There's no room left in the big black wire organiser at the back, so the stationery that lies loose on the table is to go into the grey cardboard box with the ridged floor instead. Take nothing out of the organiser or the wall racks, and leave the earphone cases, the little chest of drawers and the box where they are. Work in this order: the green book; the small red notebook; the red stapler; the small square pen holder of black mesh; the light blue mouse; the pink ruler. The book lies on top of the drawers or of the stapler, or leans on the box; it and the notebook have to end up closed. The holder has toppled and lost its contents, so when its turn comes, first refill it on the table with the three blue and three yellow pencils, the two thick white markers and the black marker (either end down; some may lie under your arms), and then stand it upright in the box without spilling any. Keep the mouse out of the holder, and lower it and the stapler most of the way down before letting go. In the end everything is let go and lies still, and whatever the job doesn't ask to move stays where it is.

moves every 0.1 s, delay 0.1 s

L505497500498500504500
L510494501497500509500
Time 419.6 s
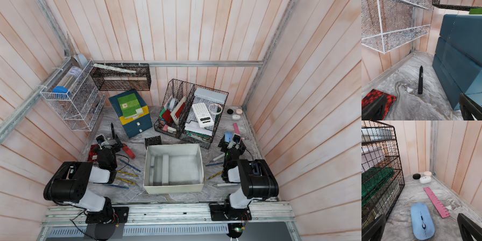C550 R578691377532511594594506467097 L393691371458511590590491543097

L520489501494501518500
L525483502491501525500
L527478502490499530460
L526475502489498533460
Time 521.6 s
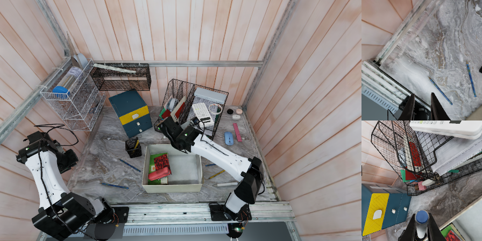C550 R492657368494562578566562457016 L373673321484597519574499567022

R427463514521475481490
R425465511522476482490
R425467509522476482490
R425469508522477482490
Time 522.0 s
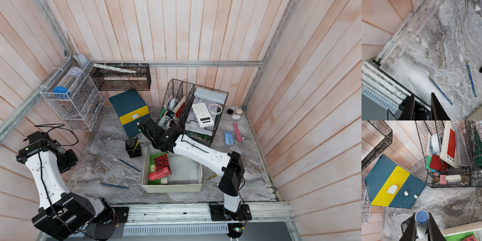C550 R465654370479552582584552488016 L373673321484597519574499567022

R425470507523477483490
R428476505523478483490
R430482503523478482490
R440493503521480483490
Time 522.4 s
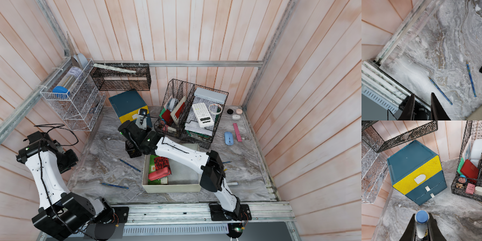C550 R440653370466543584592535519016 L373673321484597519574499567022

R449502503520482484490
R468506504516487487490
R479503505513491491490
R490493505510496497490
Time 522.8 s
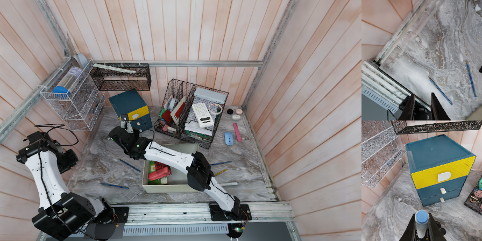C550 R428660369460540582591517537016 L373673321484597519574499567022

R495488504508498500490
R497487504506500502490
R498488503504500502490
R499487503504501502490
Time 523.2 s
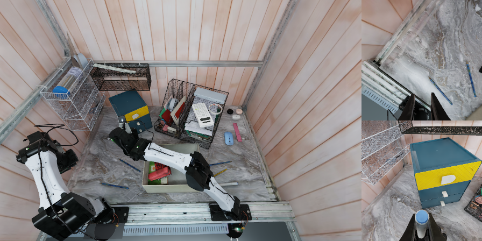C550 R427661370458538583591512541016 L373673321484597519574499567022

R499488503503501502490
R499489503503501503490
R500490503502501503490
R500491502502501502490
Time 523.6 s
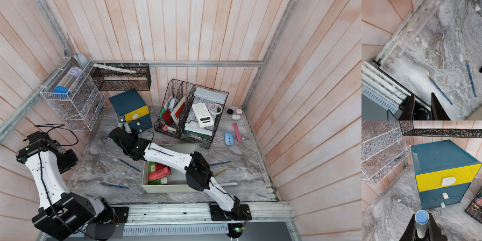C550 R426660370457536583590512542016 L373673321484597519574499567022

R501494502
R501495502
R501497501
hold
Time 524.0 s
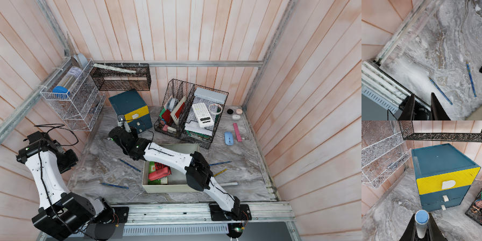C550 R426658370457534584590513541016 L373673321484597519574499567022

R501502500
R500502500
R500502500
R500502500
R500502500
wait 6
R501511499500500500509
R501522499
R499536498
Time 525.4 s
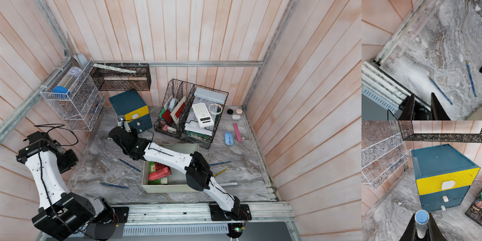C550 R426661371458534584590512541016 L373673321484597519574499567022

R498539498
R495532498501500504500
R494529499502500505500
R493530499501500504500
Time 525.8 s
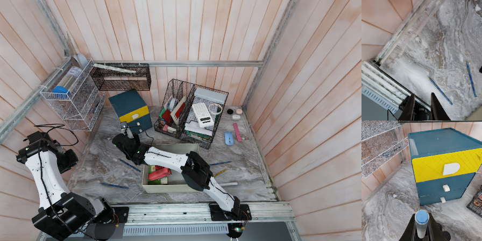C550 R426674370458536583591510541016 L373673321484597519574499567022

R494532498501500503500
R495528498
R496525498
R497515498
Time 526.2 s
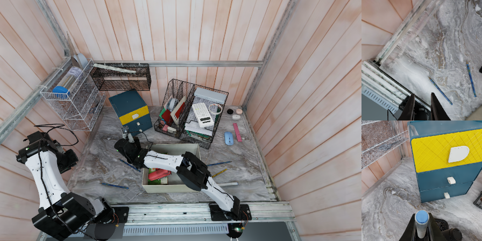C550 R425683370458536583591511541016 L373673321484597519574499567022

R499508498
R500504498501501502515
R500503498500501502515
R501505498500500501509
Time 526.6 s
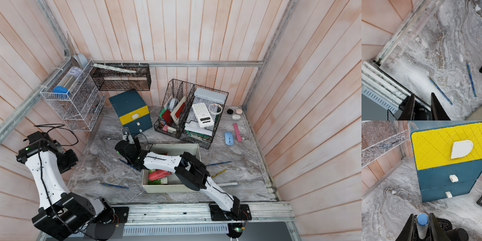C550 R424684370458534584591512541030 L373673321484597519574499567022

R501506498
R501506498
R500503498
hold
